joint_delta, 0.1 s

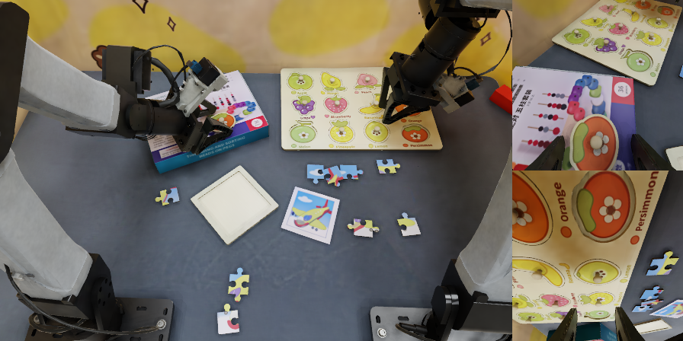R joints -2 116 86 -63 -17 86, 370 -205 63, -3 29 -96, -100 -3 2, 36. L joints -4 99 37 12 42 37, 351 103 52, 44 -70 -57, -84 -54 1, 62. Camera -84 0 564, 54 5 -84, 4 -100 -3

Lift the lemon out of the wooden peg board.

R505519487526501474501 L498467498498494494501
